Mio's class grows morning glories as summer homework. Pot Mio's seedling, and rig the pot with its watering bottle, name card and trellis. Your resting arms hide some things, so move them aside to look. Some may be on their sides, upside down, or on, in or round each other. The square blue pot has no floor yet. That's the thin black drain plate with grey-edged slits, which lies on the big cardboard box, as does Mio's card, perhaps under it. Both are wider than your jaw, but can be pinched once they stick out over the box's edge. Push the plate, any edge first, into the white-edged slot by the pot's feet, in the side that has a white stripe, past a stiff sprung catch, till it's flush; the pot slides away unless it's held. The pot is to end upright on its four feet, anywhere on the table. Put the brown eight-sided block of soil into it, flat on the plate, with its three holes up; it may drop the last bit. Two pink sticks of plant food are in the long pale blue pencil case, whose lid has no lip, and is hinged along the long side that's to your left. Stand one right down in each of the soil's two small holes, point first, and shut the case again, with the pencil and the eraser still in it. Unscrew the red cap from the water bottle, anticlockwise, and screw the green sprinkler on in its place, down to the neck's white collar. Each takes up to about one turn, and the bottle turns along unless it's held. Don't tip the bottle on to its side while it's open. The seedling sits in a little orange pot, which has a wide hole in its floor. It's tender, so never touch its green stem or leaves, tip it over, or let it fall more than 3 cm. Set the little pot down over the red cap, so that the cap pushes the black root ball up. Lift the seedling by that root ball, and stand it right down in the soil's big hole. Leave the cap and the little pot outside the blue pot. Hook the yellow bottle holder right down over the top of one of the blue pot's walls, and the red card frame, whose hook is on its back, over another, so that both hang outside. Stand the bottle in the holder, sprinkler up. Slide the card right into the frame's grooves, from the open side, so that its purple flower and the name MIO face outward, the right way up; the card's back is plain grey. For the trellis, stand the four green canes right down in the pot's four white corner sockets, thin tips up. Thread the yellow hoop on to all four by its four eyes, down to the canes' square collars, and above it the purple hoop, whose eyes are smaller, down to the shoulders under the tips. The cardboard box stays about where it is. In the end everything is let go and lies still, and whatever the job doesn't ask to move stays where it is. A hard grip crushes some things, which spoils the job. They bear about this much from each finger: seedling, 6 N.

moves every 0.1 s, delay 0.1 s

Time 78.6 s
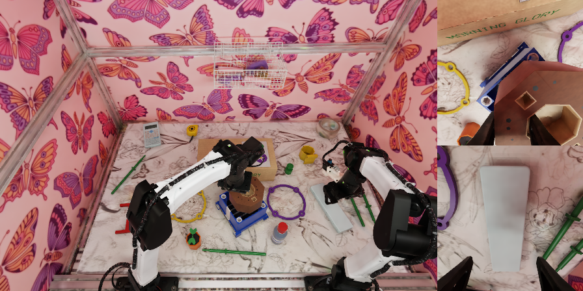C551 R606701351500600499596501529075 L508684351509598519598495479036

L491497491498500502490
L494497494
L497497496
L499497498
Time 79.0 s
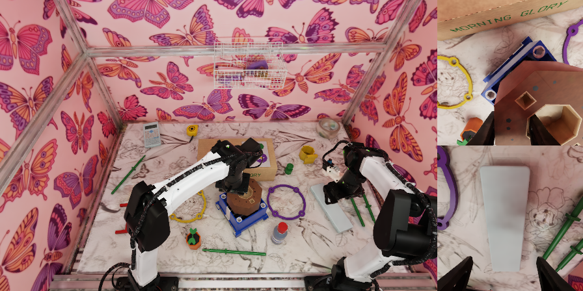C551 R606701351500600499596501529075 L505684349506598517598497479036

L503496502
L504496502
L504496503
L504496502
L504496503
L504497503
L504497502
